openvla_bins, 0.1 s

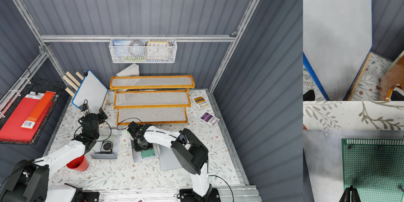R -55 285 871, -10 56 82, 97 -12 20, 3. L -338 67 832, -32 -53 79, 90 -42 9, 92. Camera 880, 1 -64 -77

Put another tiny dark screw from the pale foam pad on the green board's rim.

128 129 129 128 128 128 0 128 128 128 128 128 128 255
